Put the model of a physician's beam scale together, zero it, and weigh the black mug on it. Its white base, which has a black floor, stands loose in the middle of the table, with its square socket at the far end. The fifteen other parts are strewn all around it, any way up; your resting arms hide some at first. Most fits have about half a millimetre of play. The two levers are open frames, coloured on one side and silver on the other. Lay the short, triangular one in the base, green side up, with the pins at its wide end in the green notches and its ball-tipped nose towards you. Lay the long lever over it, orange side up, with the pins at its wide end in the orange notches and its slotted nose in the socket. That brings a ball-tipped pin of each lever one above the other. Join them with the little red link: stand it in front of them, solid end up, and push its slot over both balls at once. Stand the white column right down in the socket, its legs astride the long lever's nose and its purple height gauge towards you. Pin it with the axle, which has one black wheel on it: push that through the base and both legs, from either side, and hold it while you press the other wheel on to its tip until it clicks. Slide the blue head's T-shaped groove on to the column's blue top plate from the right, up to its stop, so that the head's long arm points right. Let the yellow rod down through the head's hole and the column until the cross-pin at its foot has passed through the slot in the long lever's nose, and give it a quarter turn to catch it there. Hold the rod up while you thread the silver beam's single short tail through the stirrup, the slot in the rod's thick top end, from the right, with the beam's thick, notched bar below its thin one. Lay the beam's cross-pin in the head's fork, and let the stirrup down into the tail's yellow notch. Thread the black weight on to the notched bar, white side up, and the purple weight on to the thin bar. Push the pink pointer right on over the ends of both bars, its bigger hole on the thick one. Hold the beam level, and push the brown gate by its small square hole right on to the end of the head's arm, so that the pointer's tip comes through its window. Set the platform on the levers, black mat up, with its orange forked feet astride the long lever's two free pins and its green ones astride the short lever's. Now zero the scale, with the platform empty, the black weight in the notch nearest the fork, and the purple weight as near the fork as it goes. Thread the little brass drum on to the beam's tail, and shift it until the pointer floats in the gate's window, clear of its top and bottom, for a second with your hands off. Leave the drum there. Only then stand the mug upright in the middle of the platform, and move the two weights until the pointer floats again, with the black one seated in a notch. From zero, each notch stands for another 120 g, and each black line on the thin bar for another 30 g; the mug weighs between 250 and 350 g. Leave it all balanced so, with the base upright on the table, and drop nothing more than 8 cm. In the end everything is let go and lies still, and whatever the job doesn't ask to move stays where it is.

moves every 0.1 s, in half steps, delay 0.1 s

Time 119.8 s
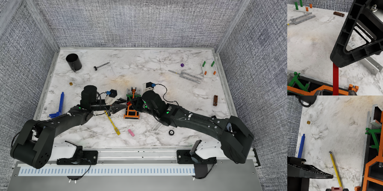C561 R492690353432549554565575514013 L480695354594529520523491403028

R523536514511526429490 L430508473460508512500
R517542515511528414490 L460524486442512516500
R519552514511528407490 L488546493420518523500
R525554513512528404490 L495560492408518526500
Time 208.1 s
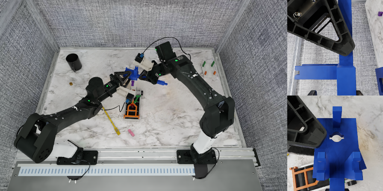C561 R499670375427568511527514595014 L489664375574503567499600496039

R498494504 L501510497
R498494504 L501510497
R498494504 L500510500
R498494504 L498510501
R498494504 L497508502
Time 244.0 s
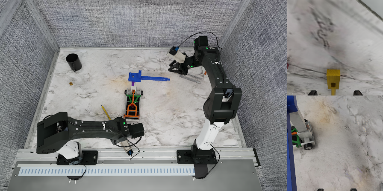C561 R539677396425564517526505596028 L476722321480593532419503442038

L506512501
L504508502
L502510503
L502514506
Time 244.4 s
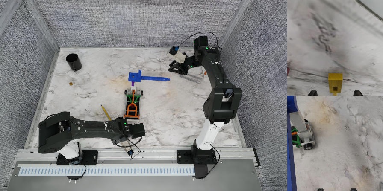C561 R539677396425564517526505596028 L476724321480593532418502443038

L500516507
L497516507
L497514507
L496514505
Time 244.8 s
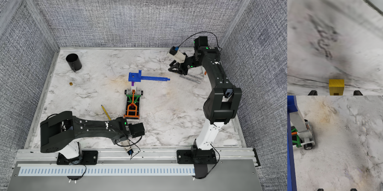C561 R539677396425564517526505596028 L476726322480593532418502443038

L498510504
L501506502
hold
hold
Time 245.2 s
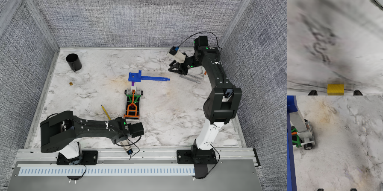C561 R539677396425564517526505596028 L475728323480593532418502443038

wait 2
L500504500
L500506500
L500506500
L500508500
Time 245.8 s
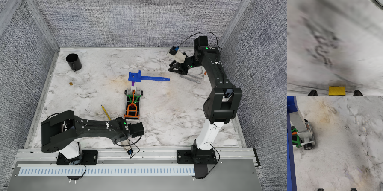C561 R539677396425564517526505596028 L476728323480593532418502443038

L500506500
L500508500
L500510500
L500500500
hold
L500498500
L502496499
hold
L502496499500500500462
L502496499500500500462
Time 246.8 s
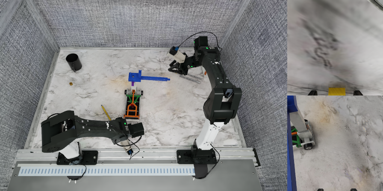C561 R539677396425564517526505596028 L476728323480593532418502443027

L502496499500500500484
L502496499500500500486
L502496499500500500486
L502496499500500500486
hold
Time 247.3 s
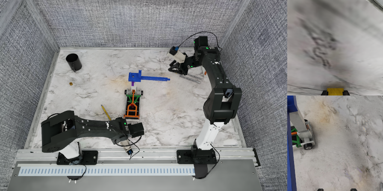C561 R539677396425565517526505596028 L475728323480593532418502443015

L503496501
L504498500
hold
hold
